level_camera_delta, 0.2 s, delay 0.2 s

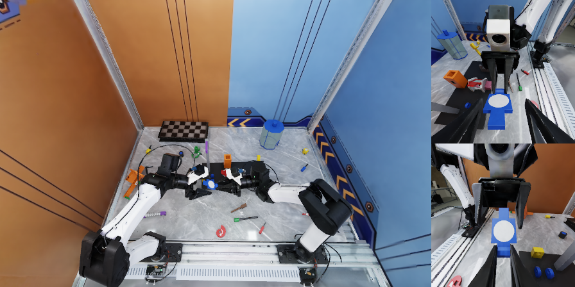R 7 714 357, -99 8 -12, -12 -1 99, 19. L -38 683 344, 91 42 7, 9 -3 -100, 68. Camera 897, -1 77 64, 100 1 0

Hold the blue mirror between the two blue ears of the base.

R500500500500500500481 L503504507503498502501
